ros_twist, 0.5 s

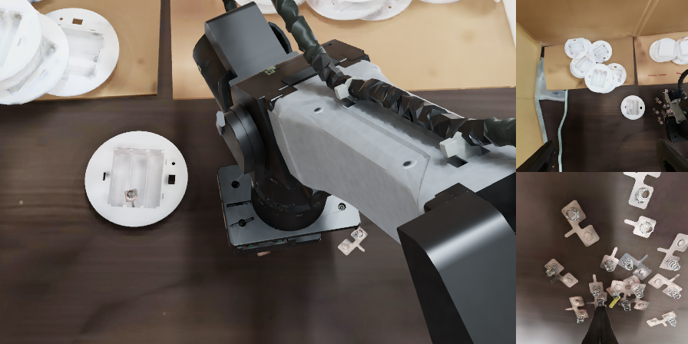R 228 -31 15, 1 1 -100, 17 -98 -1, 0. L 279 197 324, 50 2 -87, 0 -100 -3, 93. Camera -1 -1 712, 38 -1 -93, 0 -100 1

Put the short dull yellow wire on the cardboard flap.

right_twist: {linear: {x: -0.042, y: -0.004, z: 0.001}, angular: {x: 0.00, y: -0.01, z: -0.01}}
right_gripper: {position: 0.000}
left_twist: {linear: {x: 0.000, y: 0.000, z: 0.000}, angular: {x: 0.00, y: 0.00, z: 0.00}}
left_gripper: {position: 0.093}
